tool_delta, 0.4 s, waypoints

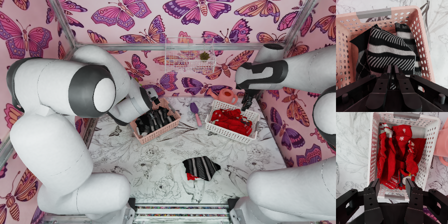R 396 658 596, 1 100 0, 32 0 95, 46. L -81 779 616, 33 93 15, 42 0 -91, 4. Camera 890, 0 77 64, 100 0 0

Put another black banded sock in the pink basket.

R500500500500500500499 L502501497500501500543
